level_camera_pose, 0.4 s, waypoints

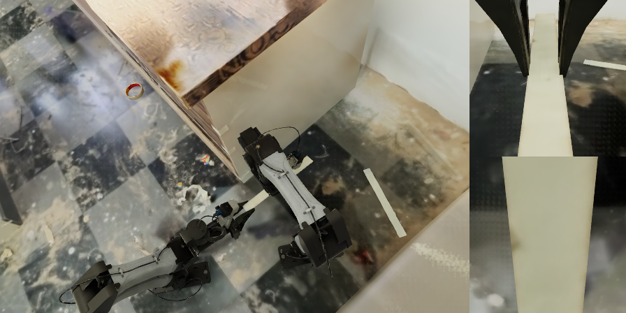R -68 929 343, 0 100 -1, 58 -1 -81, 25. L -146 946 287, 81 14 57, 58 -1 -82, 28. Camera 1107, -18 88 43, 98 20 0
R483732336500600499558499419025 L464736322581514557558499418028

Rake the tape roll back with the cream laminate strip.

R483732336500600499558499419064 L463736322581514557558499418000
